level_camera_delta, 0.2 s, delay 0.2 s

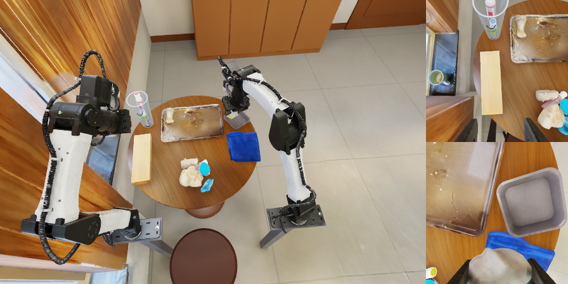R 64 769 637, -14 98 14, 94 9 34, 50. L -306 569 431, -5 84 54, 100 0 9, 43. Camera 900, -2 85 53, 100 3 0

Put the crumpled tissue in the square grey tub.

R528542549499513495496 L500500500500500500501
